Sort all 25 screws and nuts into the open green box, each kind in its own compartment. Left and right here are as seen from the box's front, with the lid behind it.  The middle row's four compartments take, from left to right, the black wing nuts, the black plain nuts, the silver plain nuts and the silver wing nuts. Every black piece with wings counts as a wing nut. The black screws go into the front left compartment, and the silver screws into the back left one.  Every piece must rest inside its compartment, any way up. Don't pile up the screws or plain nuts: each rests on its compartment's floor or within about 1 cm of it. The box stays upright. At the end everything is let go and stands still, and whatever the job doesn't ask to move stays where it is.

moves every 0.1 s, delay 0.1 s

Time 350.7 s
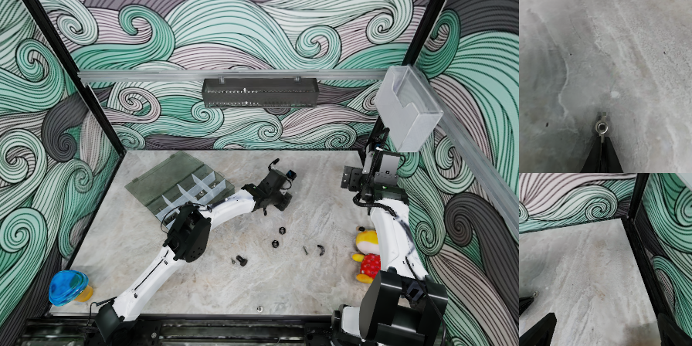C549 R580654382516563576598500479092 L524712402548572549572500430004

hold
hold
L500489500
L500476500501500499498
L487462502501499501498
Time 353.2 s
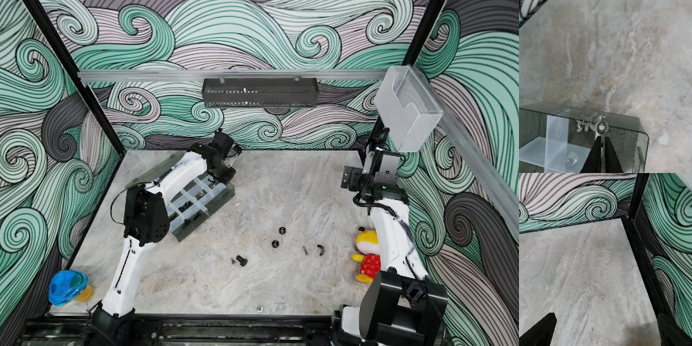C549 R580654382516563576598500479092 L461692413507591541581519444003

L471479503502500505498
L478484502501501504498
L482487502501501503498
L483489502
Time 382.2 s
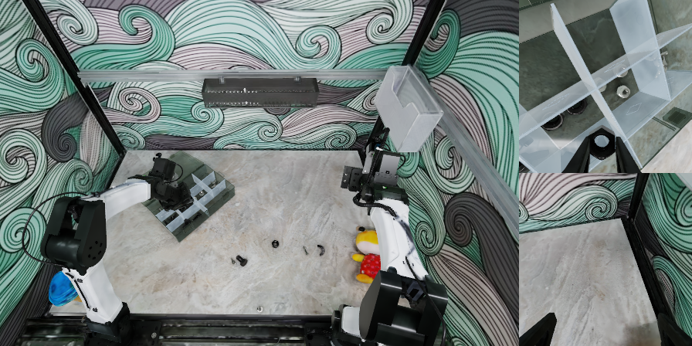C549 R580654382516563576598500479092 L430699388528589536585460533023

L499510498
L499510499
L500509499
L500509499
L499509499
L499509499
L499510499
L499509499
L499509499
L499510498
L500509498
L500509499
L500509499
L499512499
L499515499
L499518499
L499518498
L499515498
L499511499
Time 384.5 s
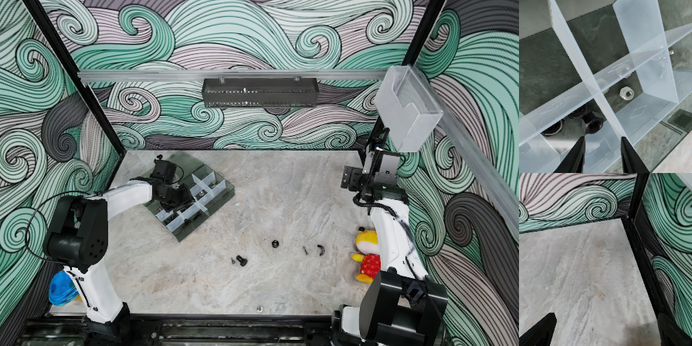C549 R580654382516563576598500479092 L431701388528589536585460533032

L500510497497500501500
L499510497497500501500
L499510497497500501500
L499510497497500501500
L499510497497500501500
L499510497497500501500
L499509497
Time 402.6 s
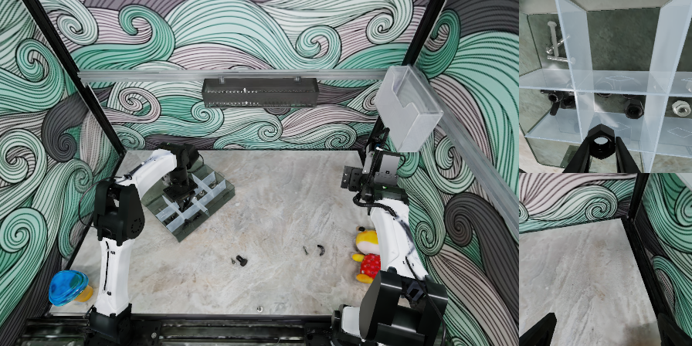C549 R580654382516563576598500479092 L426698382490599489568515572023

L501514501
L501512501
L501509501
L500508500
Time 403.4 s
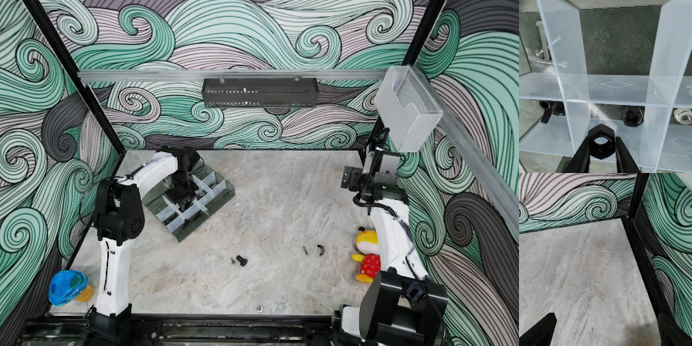C549 R580654382516563576598500479092 L426701383490599490568514572023

L500505499
L500505499
L500505499
L500505499
L500505499
L499504499
L499502500
hold
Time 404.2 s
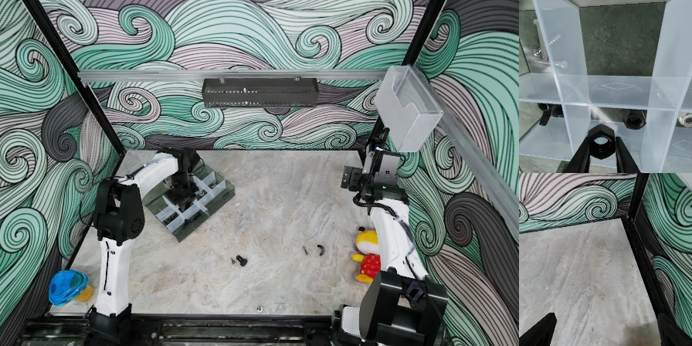C549 R580654382516563576598500479092 L426702382490599490568514572023

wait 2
L500500500500499500514
L500500500500499500508
L500500500500499500506
hold
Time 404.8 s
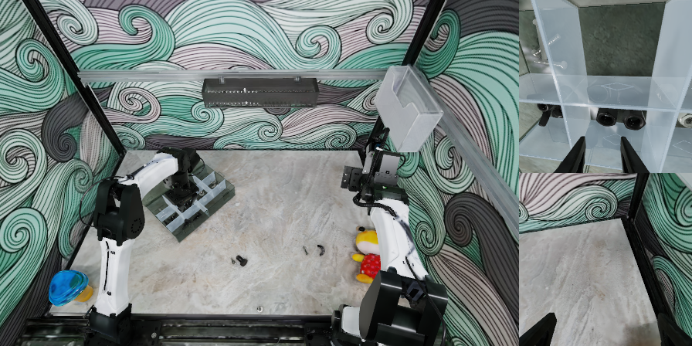C549 R580654382516563576598500479092 L426702382490599490568514572031

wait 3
L500487500502500499500
L500474500504500499500
L503455497507503498500
L505436494511506498500
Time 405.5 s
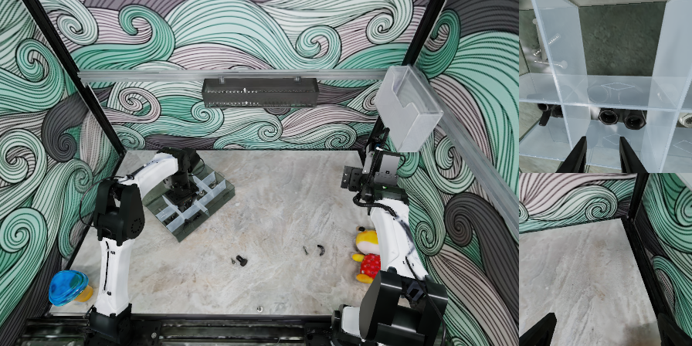C549 R580654382516563576598500479092 L426702382490599489568514572030

L510441488513513499515
L515456481513520501515
L518479474510525503509
L519494476509527505500
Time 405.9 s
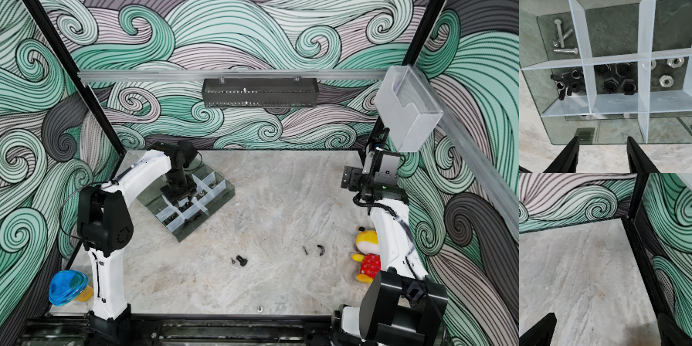C549 R580654382516563576598500479092 L429688377491600499575507565044

L518496483511527504500
L518492487514528502500
L518488489516528501500
L519487489517528500500
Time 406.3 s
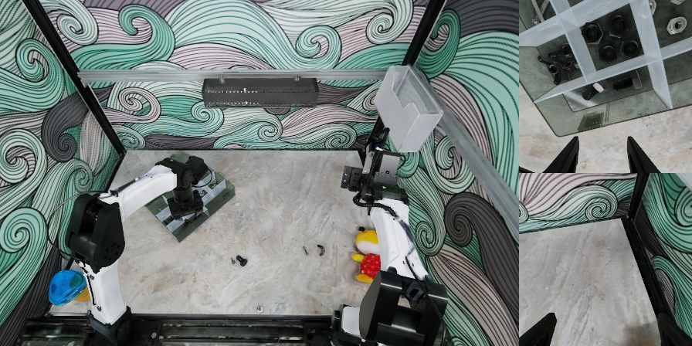C549 R580654382516563576598500479092 L435692366488599504590509543045

L520488489517528500500
L521490489516528499500
L522490489516527498500
L522490489516527498500
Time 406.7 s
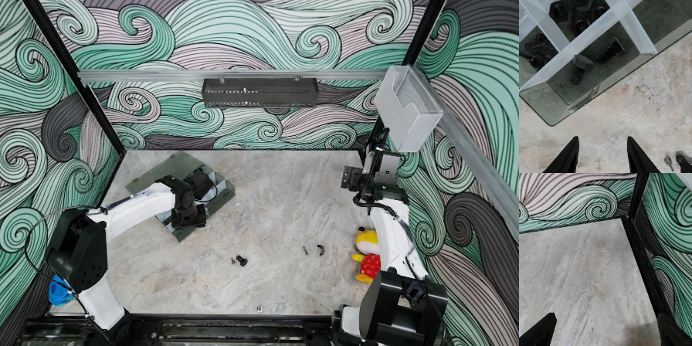C549 R580654382516563576598500479092 L441692357491598515598506516045

L523490489516527497500
L524490489516527496500
L524489489516527495500
L525489489515527494500
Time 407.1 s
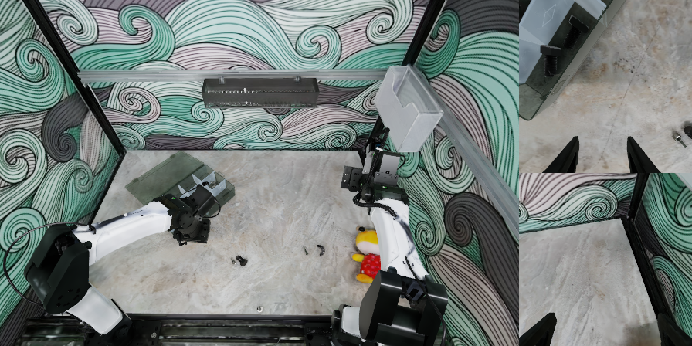C549 R580654382516563576598500479092 L447694348499597525599504486045

L526489488515528493500
L528489488514528493500
L529490486513528492500
L531490485513528490500
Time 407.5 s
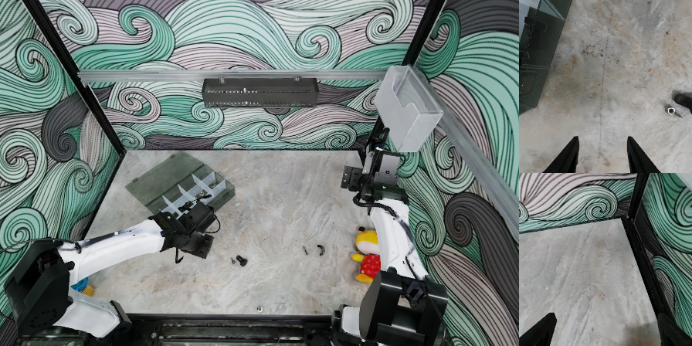C549 R580654382516563576598500479092 L451695341508595531593504464045

L531490484512528489500
L532489483512528488500
L534489483511528488500
L535489482511529487500
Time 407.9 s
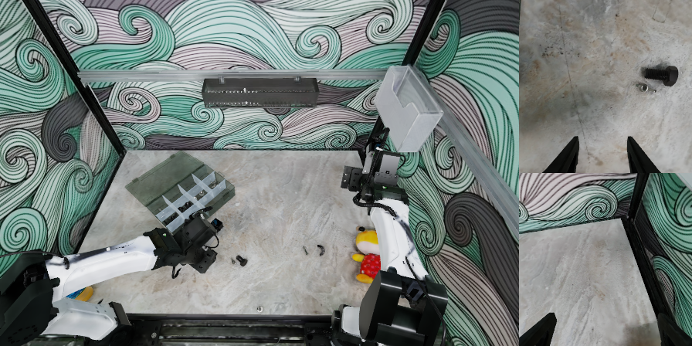C549 R580654382516563576598500479092 L458696332524592532578502438045

L532495491509522488500
L529498501508515489500
L527500508507509491500
L525501509506507492500
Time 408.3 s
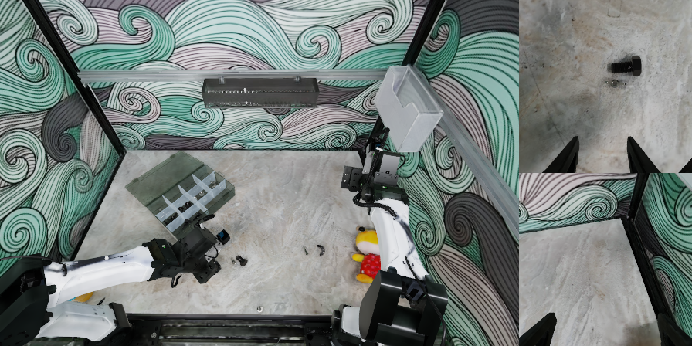C549 R580654382516563576598500479092 L462699329533590530567500426045

L522501507506506493500
L519498506505505493500
L518497506505504493500
L518497506505504493500
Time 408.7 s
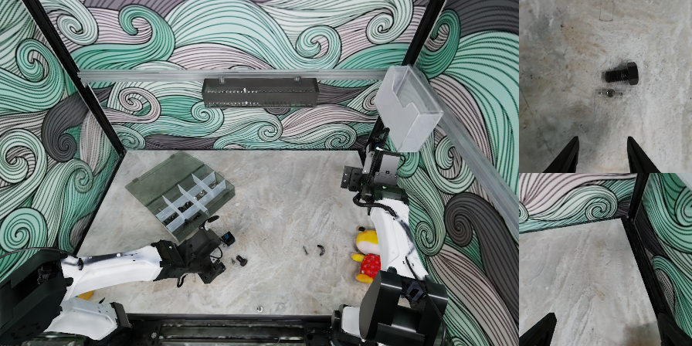C549 R580654382516563576598500479092 L465702330535589530565501424045

L517498506505504493500
L516498505504504494500
L514495504504503494500
L513492504504503494500
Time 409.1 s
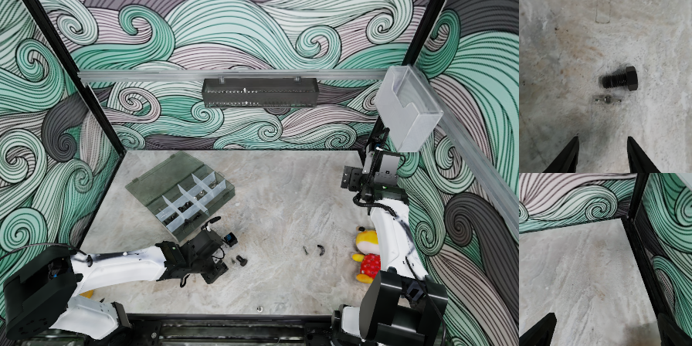C549 R580654382516563576598500479092 L467704331536588530564501423045

L512491504504503494500
L511491503504503495500
L510492503504502495500
L510492503503502495500
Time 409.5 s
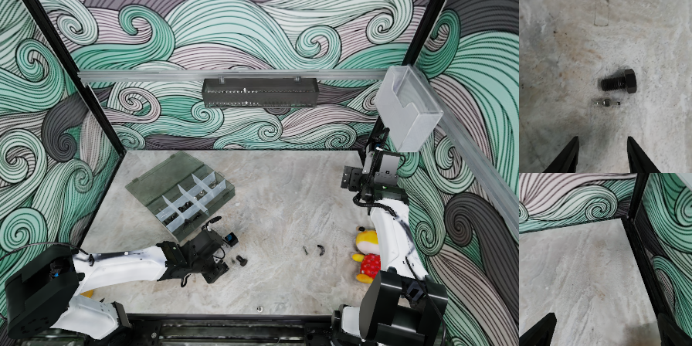C549 R580654382516563576598500479092 L468704331537588530563500422045

L510492503503502495500
L510492503503502495500
L510492503503502495500
L510492503503502495500
L510492503503502495500
L510492503503502495500
L508492503503502496500
L506494502503501497500
L504495501
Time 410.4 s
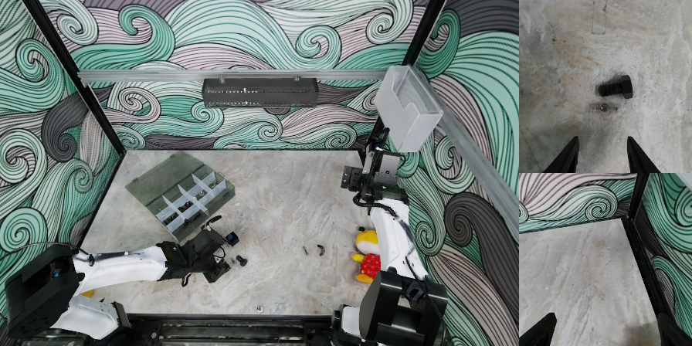C549 R580654382516563576598500479092 L469703331540586531562500422045

L503496501
L501497501
L500497501
L500497501
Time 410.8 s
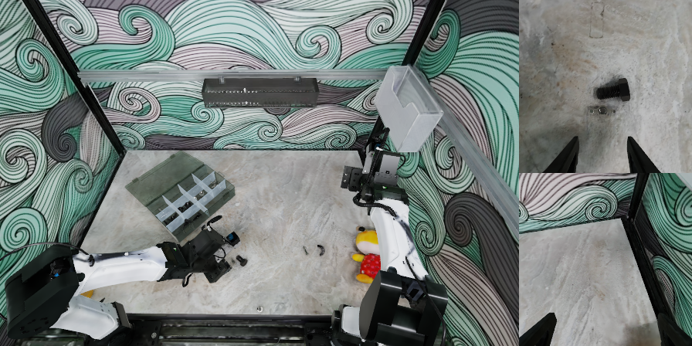C549 R580654382516563576598500479092 L470703331541586531562500421045

L500497501
L500497501
L500497501
L500497501
L500497501
L501497500
L501496500
L501497501
L500497501
L500498501
L500498501
L503505504
L505511506
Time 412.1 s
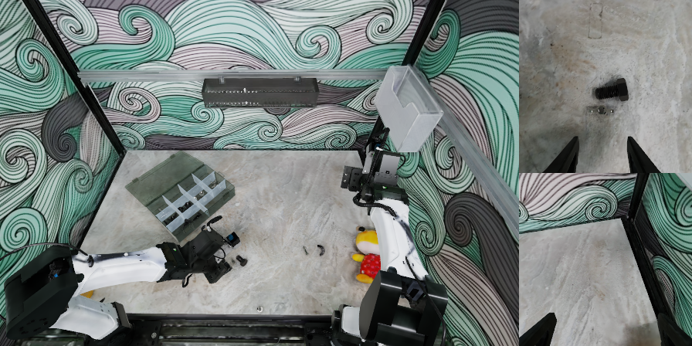C549 R580654382516563576598500479092 L470703331541585532561500421045

L507516507
L505518507
L505515506
L505511507
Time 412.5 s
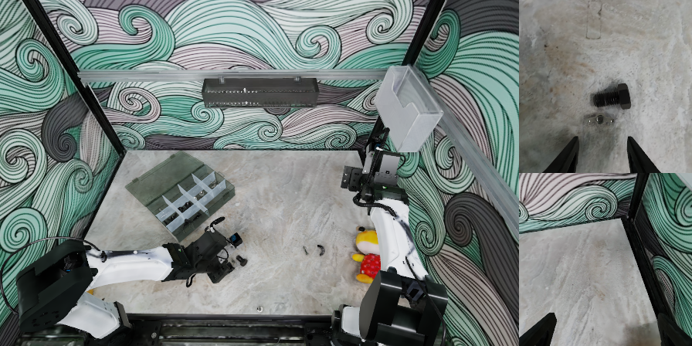C549 R580654382516563576598500479092 L472706332541585532561500421045

L504510506
L503511506
L503511506
L503510505
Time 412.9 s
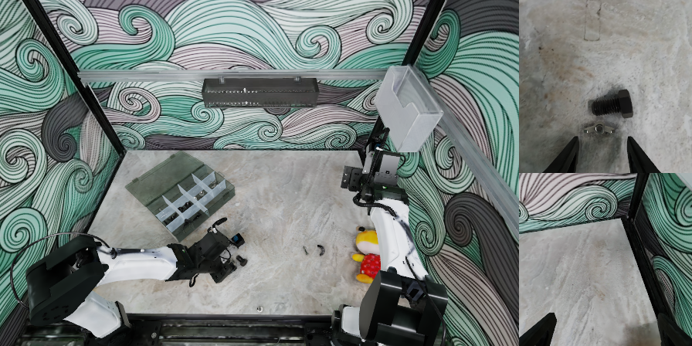C549 R580654382516563576598500479092 L474709333542585532561500421045

L502507504
L501505504
L500503504
L500504503
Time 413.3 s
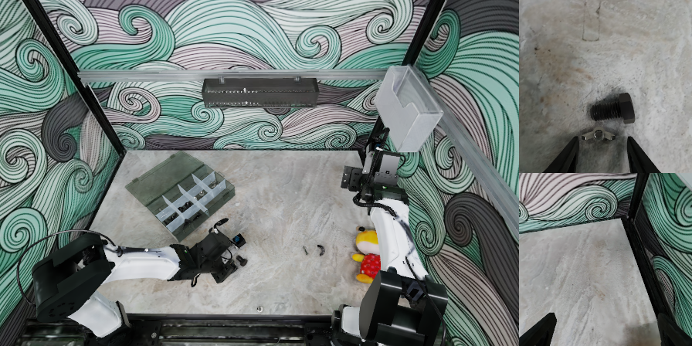C549 R580654382516563576598500479092 L474710334542585532561500421045

L499504502
L499504502
L499504502
L499504502
L499504502
L499504502
L499504503
L499503502
L500501502
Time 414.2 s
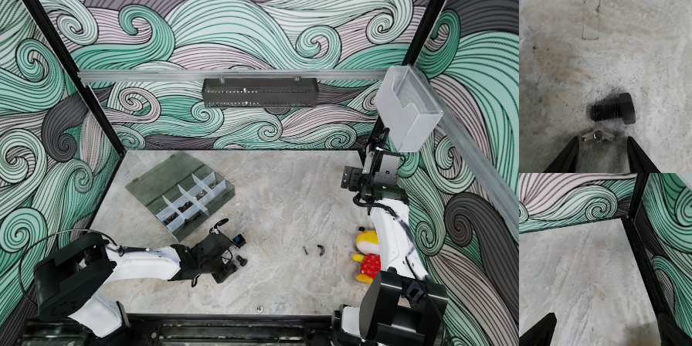C549 R580654382516563576598500479092 L474711334542585532561500421045

L501500502
L501500502
L501500502
L501500502
L501500502
L501500502
L501499502
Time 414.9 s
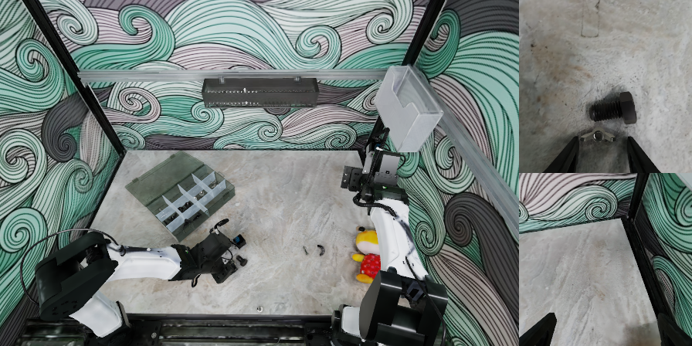C549 R580654382516563576598500479092 L474712334541585531561500421045

L501498502
L501498503
L501498502
L501498502
L501498502
L501498502500500499460
L501498502500500500460
L501498502500500500473
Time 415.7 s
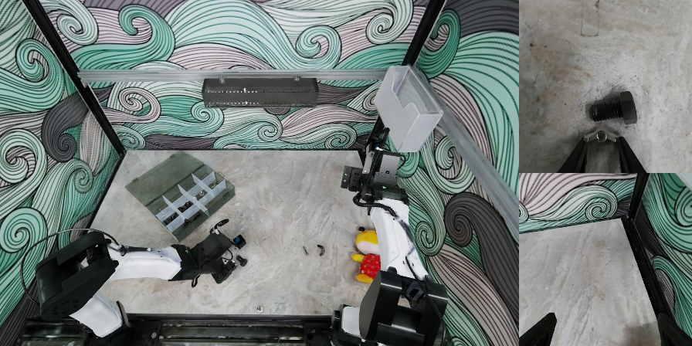C549 R580654382516563576598500479092 L474712334541586531561500421029

L501498502500500500473
L501498502500500499473
L501498502
L501498502
L501498502
L501498502
L501498502
L501498501
L501498501
L502499500
L502499500
L502498500
L501499500
L501499500
L501499500
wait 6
L501486501
L500474501
